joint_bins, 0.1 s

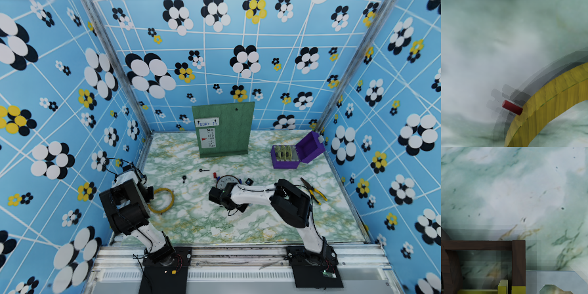R joints 63 122 83 -60 36 106, 249 -34 25, 45 -39 -80, -65 -76 0, 15. L joints 32 96 56 -49 0 17, 234 446 23, -1 -1 -100, 26 -97 0, 9. Camera -129 66 893, 64 1 -77, 0 -100 -2

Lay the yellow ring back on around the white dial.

128 128 128 128 128 128 0 118 123 129 124 128 119 0
